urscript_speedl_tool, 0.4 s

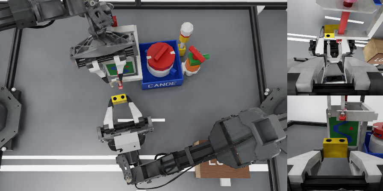R -76 724 200, -22 3 98, 98 0 22, 40. L -83 623 234, 15 87 -46, 97 -5 22, 27. Camera 821, -1 96 29, 100 1 0

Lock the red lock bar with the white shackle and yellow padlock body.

speedl(in_tool([0.001, 0.000, 0.000, 0.00, 0.00, 0.00]), a=5) # right
rq_move(255) # right
speedl(in_tool([0.002, 0.003, 0.007, 0.03, 0.00, -0.01]), a=5) # left
rq_move(255) # left
